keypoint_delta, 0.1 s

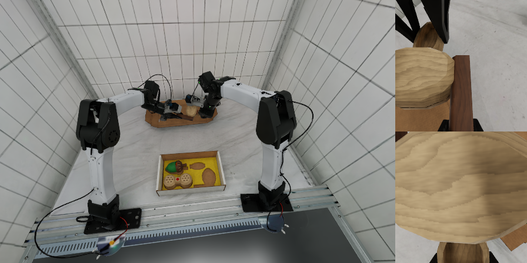R 32 537 595, -24 90 36, 29 -29 91, 35. L -90 536 578, 84 54 9, -22 47 -85, 17. Camera 675, 0 75 66, 100 0 0

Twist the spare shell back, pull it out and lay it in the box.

R500504491508499500499508482 L503497502498496477492521456
